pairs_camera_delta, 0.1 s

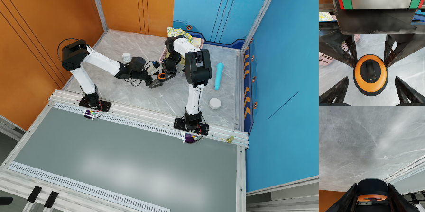R 34 -183 1033, -32 60 73, 27 80 -54, 58. L 0 -168 1034, 84 9 53, 26 80 -54, 89. Camera 888, 0 -54 -84

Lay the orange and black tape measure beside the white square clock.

R: position x=+0 y=+0 z=+0 rotation rx=+0.0 ry=+0.0 rz=-0.1 grip=-40 | L: position x=+5 y=-7 z=-5 rotation rx=+0.7 ry=+1.4 rz=-1.7 grip=+1
